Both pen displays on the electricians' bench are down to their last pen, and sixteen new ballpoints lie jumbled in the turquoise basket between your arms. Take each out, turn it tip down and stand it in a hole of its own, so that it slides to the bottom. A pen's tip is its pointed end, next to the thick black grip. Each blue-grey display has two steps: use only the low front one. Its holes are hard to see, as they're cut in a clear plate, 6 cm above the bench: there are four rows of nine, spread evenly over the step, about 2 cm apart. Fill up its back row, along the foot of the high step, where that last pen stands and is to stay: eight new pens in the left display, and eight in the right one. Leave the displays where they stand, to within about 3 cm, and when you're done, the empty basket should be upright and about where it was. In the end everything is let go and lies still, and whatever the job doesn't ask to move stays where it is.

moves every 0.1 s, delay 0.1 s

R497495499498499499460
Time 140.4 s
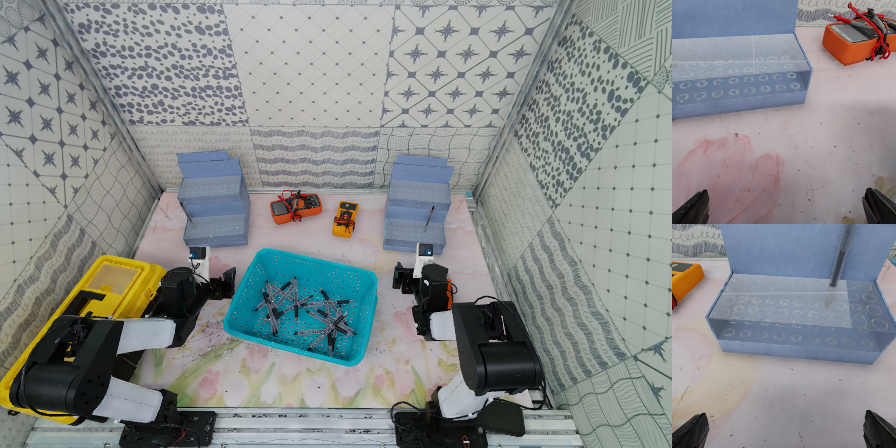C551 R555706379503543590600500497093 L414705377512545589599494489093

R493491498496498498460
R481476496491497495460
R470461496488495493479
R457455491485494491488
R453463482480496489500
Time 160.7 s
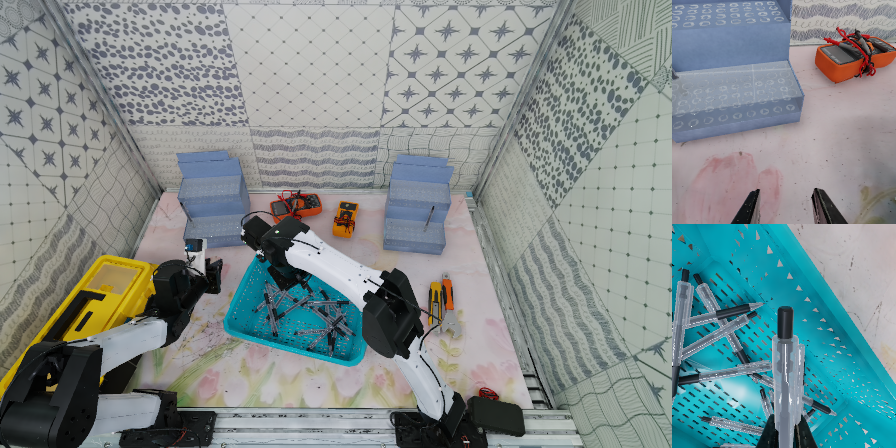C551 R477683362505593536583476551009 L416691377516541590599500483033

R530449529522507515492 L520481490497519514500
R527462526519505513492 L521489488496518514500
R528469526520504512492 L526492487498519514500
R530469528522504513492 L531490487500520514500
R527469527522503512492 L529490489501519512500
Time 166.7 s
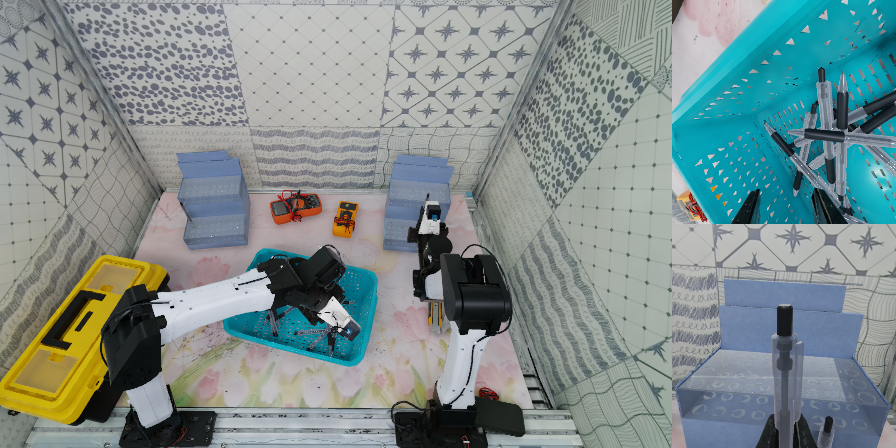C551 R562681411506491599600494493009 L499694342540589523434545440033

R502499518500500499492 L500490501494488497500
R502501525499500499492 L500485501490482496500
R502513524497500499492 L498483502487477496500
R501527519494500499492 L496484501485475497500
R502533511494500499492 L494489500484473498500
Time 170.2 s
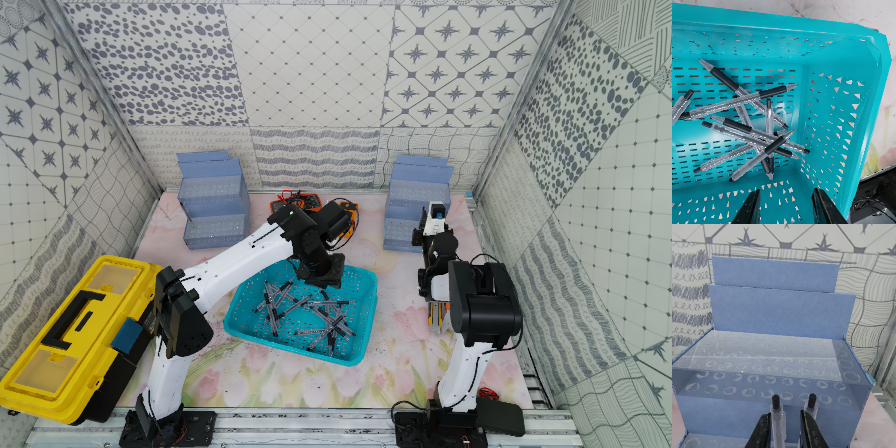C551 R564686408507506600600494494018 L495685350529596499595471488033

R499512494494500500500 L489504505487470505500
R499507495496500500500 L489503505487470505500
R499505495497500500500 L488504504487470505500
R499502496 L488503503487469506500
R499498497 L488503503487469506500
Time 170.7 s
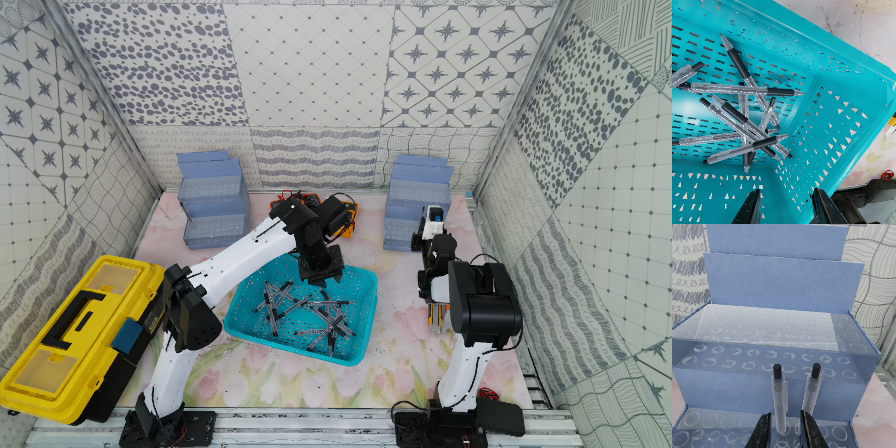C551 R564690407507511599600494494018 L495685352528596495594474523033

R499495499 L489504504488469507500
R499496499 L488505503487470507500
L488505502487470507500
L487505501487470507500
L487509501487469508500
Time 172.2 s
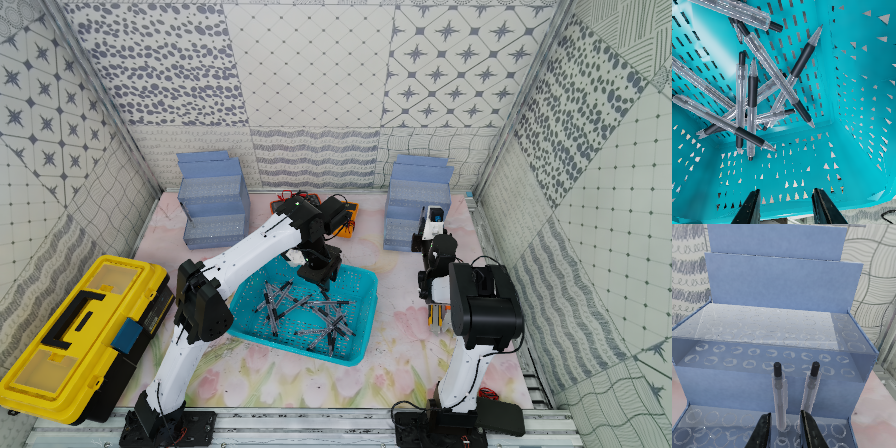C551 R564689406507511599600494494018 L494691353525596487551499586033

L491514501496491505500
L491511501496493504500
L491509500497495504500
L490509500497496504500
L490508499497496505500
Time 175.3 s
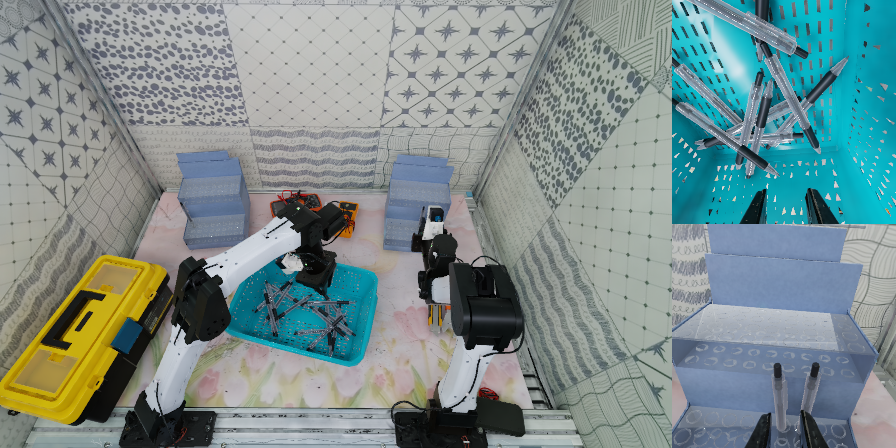C551 R564688406507511599600494494018 L490698352521597486542504590025

L506531511517495494500
L513530514517495493500
L517528516515496493500
L515524513511497494500
L512519510508498495500
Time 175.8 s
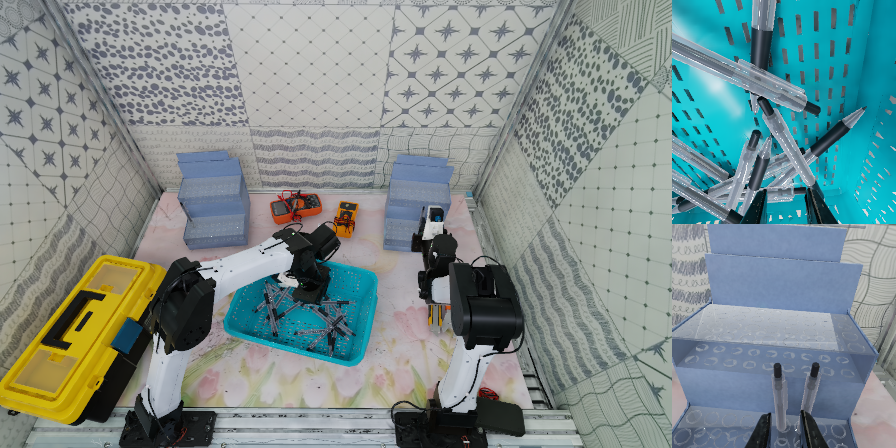C551 R564688406507511599600494494018 L488712353523597499538492592025

L511511508506499496500
L508507504504499497500
L506505502503500498500
L504506499
L503505498
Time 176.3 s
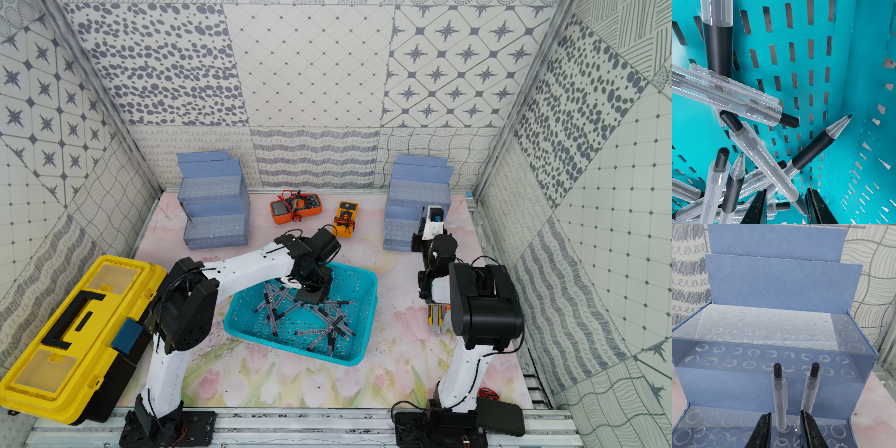C551 R564688406507511599600494494018 L490714355526596504536487592025

L503505498
L503509499
L503514500
L502515501
L501515502
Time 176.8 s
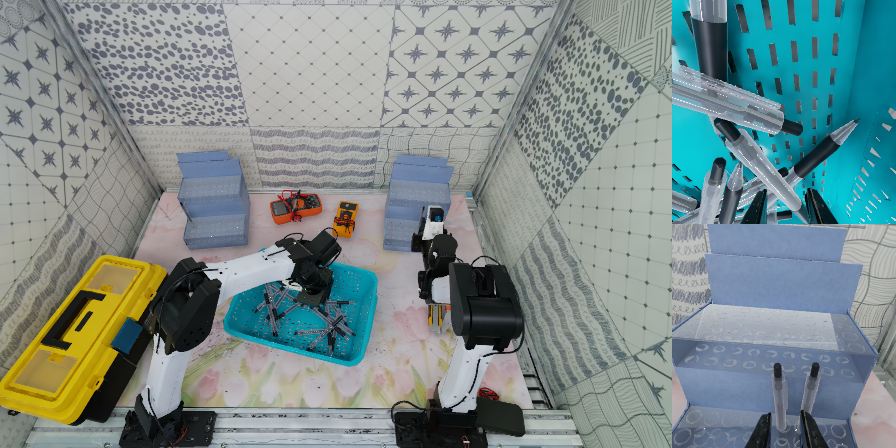C551 R564688406507511599600494494018 L491716355527596505536485592025

L501512501
L500512500
L499511500499500501475
L499511499498500502475
L498511499498500502492
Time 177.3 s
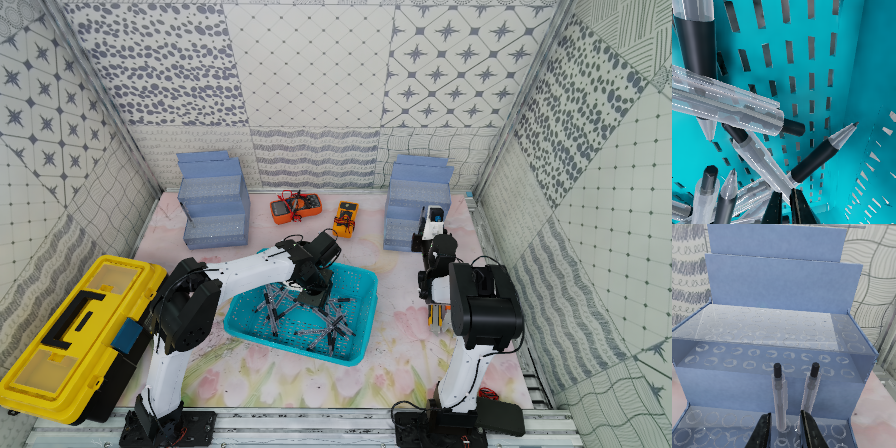C551 R564688406507511599600494494018 L491717356528596506536484592000

L498510499
L499509499
L499509499
L499507499
L498506499
L499495499
L499484499
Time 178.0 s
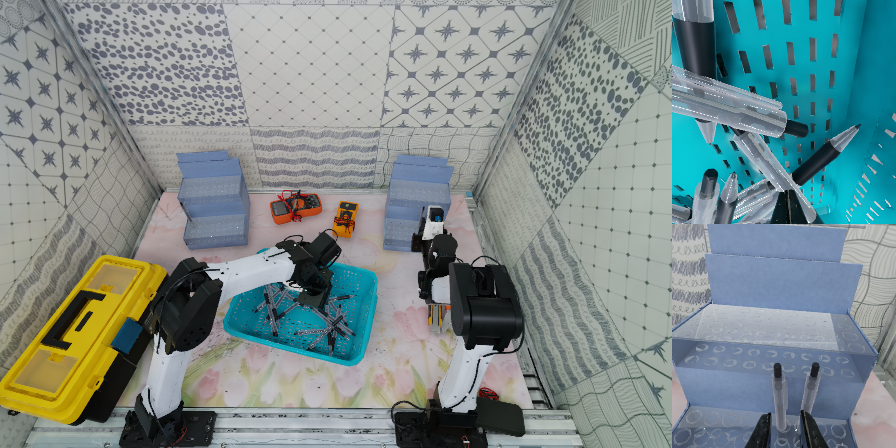C551 R564688406507511599600494494018 L491717356527596506536484592000

L499467500
L499451500500501500500
L500443500500503500500
L497441497500505500500
L495454494500505501500
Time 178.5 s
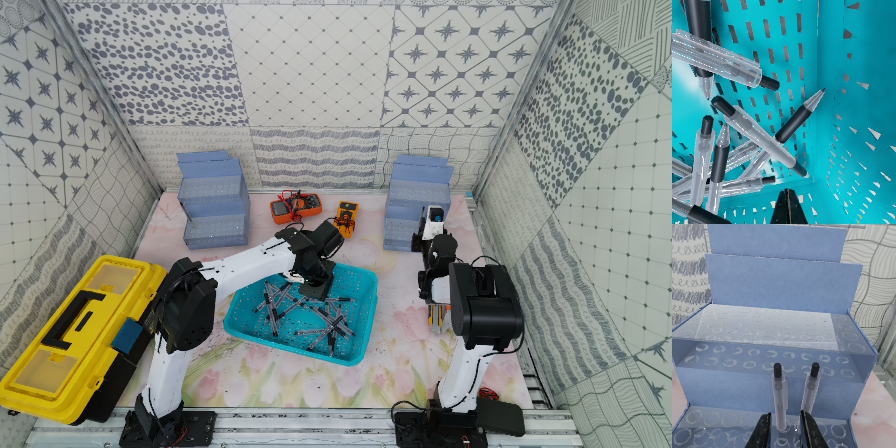C551 R564688406507511599600494494018 L493704358527596506537484592000

L493469491499505501500
L493481491498504501500
L496482493500503500500
L499482497501503498500
L500483498502503498500
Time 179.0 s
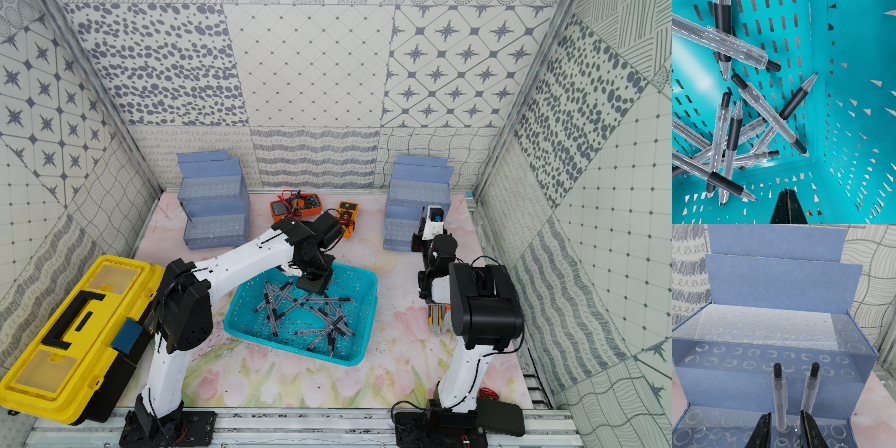C551 R564688406507511599600494494018 L491701356524597503539488591000

L501483498502503497500
L501482499502502497500
L501483499502502497500
L501484500502501497500
L501488500
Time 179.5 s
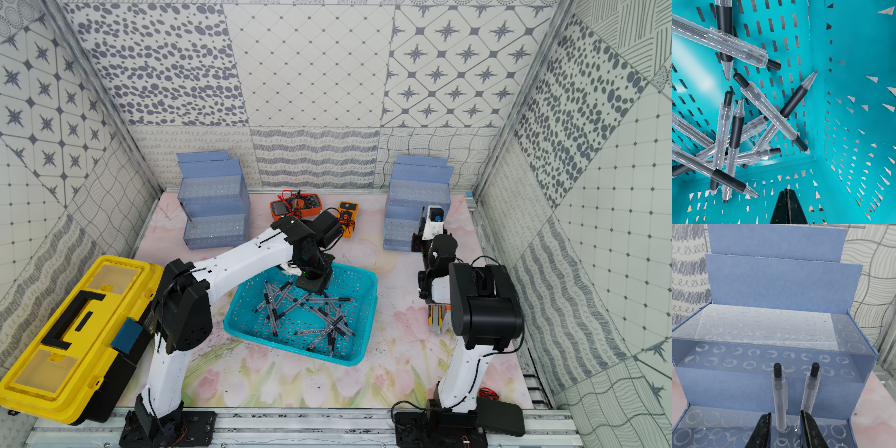C551 R564688406507511599600494494018 L491698356525597503540486590000

L501493500
hold
L501502499
L501502499
L501502499
L500502500
L500502500
L500502500
hold
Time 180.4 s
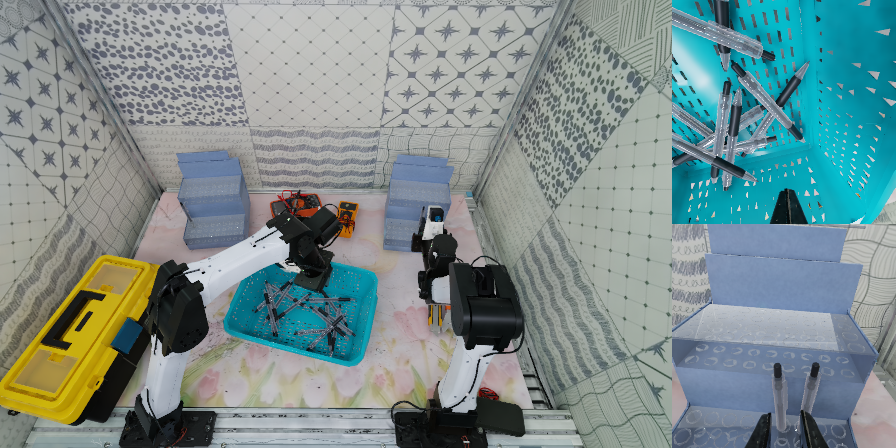C551 R564688406507511599600494494018 L491696356527596504540485590000

L500502500
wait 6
L500502495499502502516
L500502491499505504516
L500502479498511509512
L499502470497517513500
L498505465497520516500
L494512463496521518500
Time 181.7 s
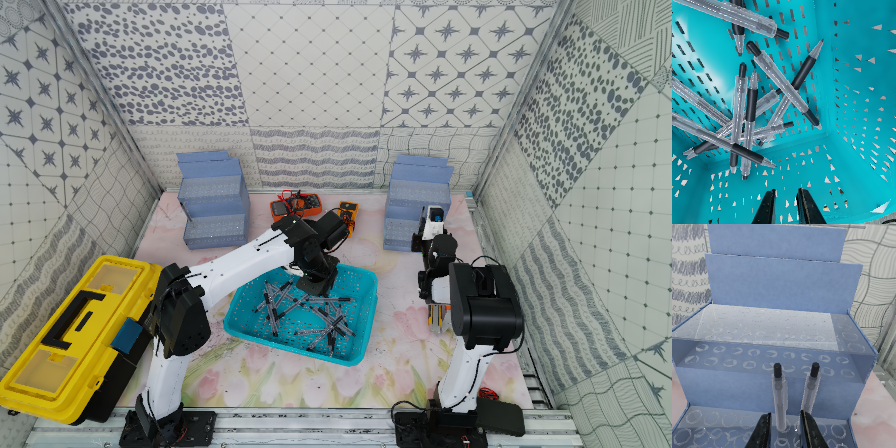C551 R564688406507511599600494494018 L494694348522598500553488584015

L490529471496517517500
L488542481497513515500
L488539491498508511500
L491540498499505508500
L496537502501503505500
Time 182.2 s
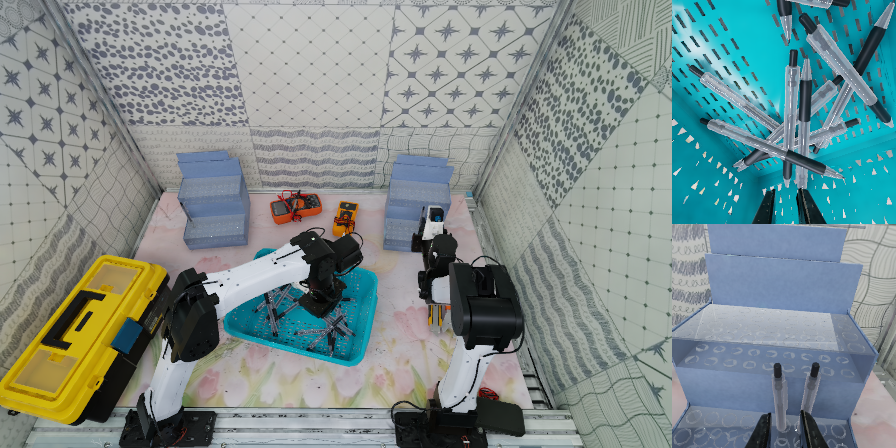C551 R564688406507511599600494494018 L491703339508599493566500575015

L498535503501502503500
L498533504501501503500
L499525504501501503500
L498518504501501503500
L497514503501501503500
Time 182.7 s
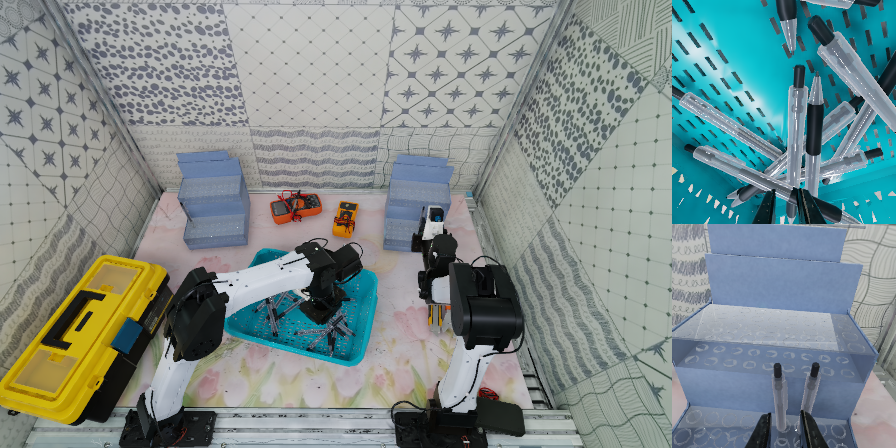C551 R564688406507511599600494494018 L492710339508599493567499574015

L495513502501501504500
L494512501500501504500
L494511501500501504500
L494515500500501504500
L495518500500500503500
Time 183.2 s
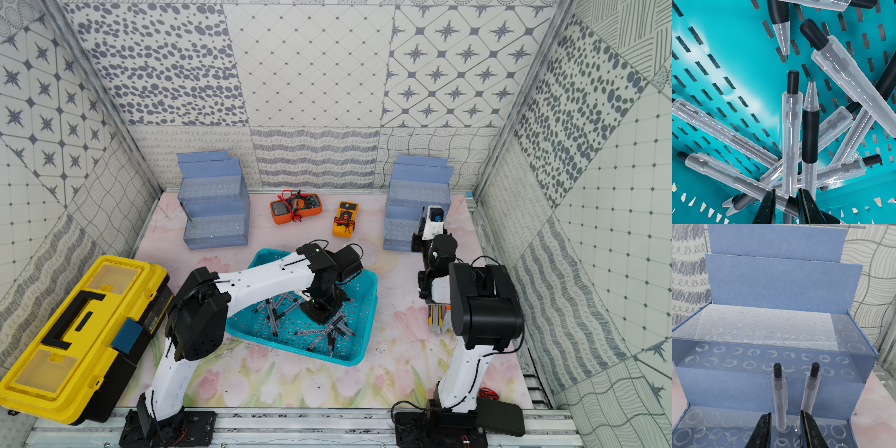C551 R564688406507511599600494494018 L491713339507600494567500574015

L497516501
L500511502
L501507502
L500507501
L497507498
L494507494
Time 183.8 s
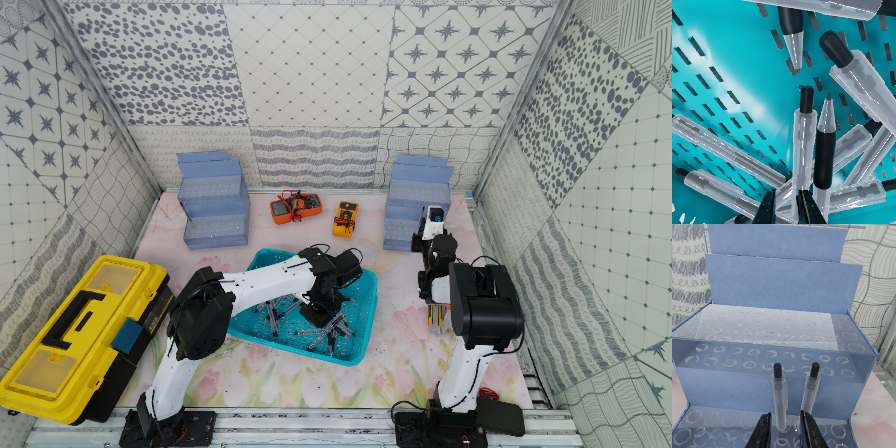C551 R564688406507511599600494494018 L490715339506600494567501574015

L490507490
L486507486
L485506484498500503500
L484505482497500505500
L486503484496500505500
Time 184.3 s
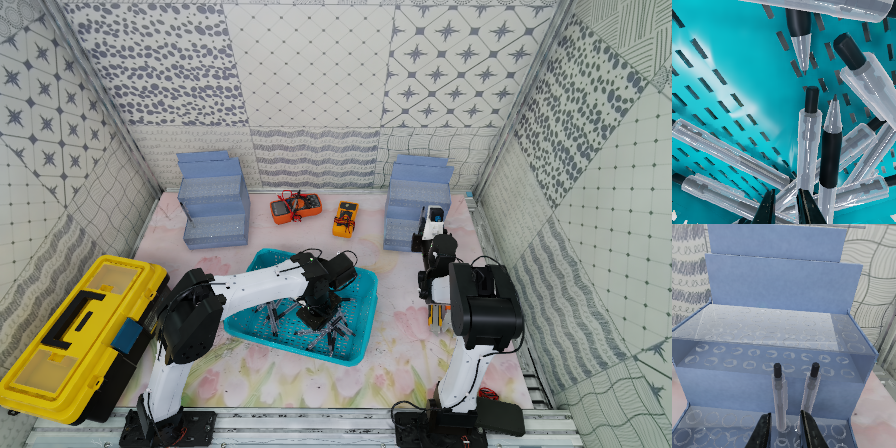C551 R564688406507511599600494494018 L489715338510600497568496574016

L488501487496500505500
L493494492498499503500
L497489496
L498482497499499501516
L499476498500499500516
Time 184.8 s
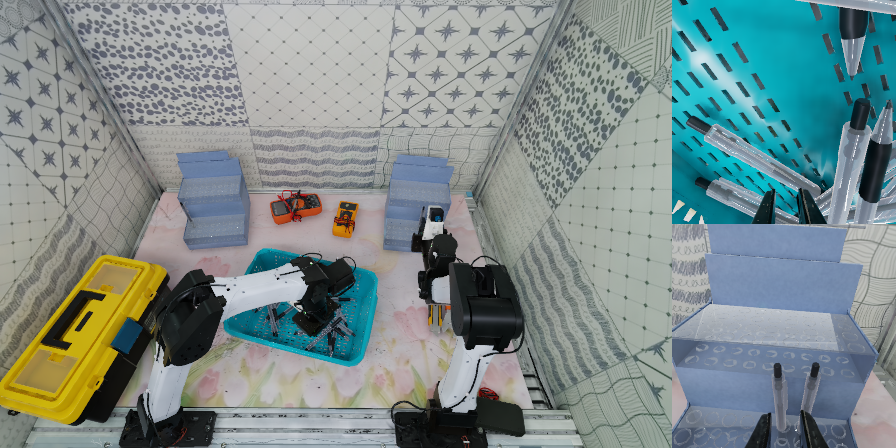C551 R564688406507511599600494494018 L486717334504600494568502573023

L501477501500499499508
L503482502
L505490504
L508495507
L507498506
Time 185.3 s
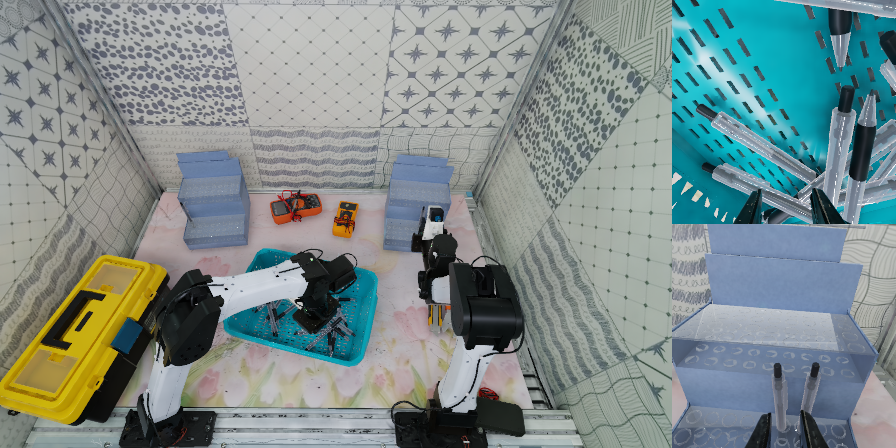C551 R564688406507511599600494494018 L487713335505600494568501573031

L504501505
L502500503
L502498503
L502504503
L502511503
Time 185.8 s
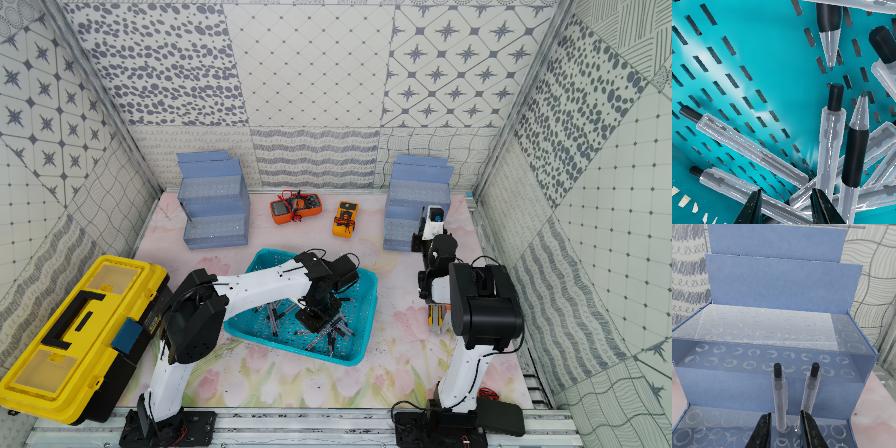C551 R564688406507511599600494494018 L488715336504600494568502573031

L502513503
L500513502
L500507502
L500505502
L500505501
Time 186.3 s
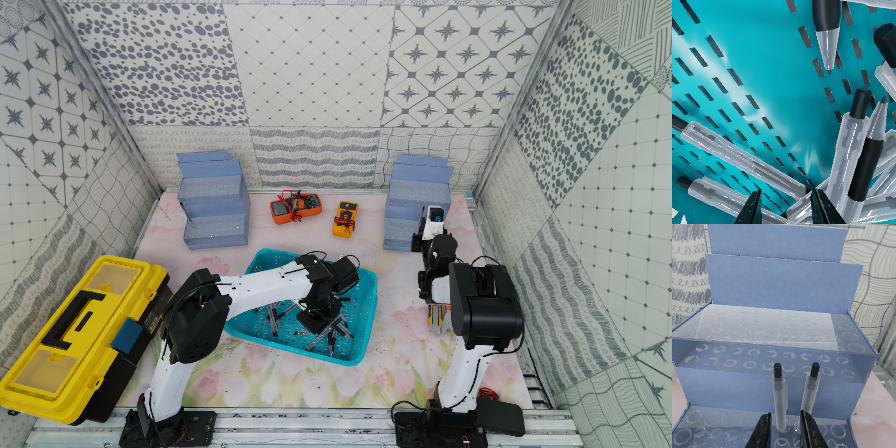C551 R564688406507511599600494494018 L488717336505600494568501573031

L499505501
L499505500499499501469
L499505500499499501469
L496505497498499502488
L496501497
